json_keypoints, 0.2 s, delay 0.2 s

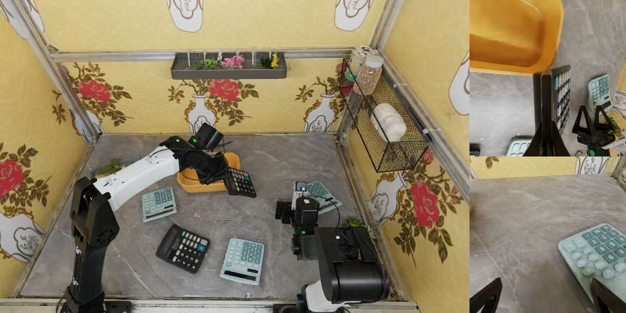R 345 -297 62, 88 1 -48, -1 -100 -4, 93. L 382 -56 170, 31 -41 -86, 24 -84 49, 8. Camera -149 -120 859, 67 3 -75, 2 -100 -3
{"right": {"points": [239.2, -298.2, 118.8, 345.5, -240.8, 64.1, 343.9, -353.5, 59.2]}, "left": {"points": [344.1, -7.0, 273.1, 384.9, -67.7, 177.0, 378.1, -44.5, 163.4]}}

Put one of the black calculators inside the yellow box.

{"left": {"points": [394.6, 41.5, 272.2, 430.5, -28.1, 180.7, 427.3, -11.9, 169.3]}}
